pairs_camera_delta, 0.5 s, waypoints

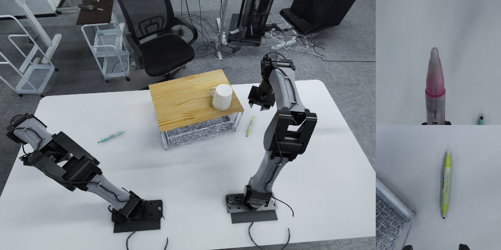R 302 -80 853, 5 43 90, 92 34 -21, 40. L -491 132 798, 1 52 86, -43 -77 47, 12. Camera 854, -1 -52 -85

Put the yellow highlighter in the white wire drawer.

R: position x=+16 y=+25 z=+46 rotation rx=-5.4 ry=+0.3 rz=+3.5 grip=+1 | L: position x=+0 y=+0 z=+0 grip=-12
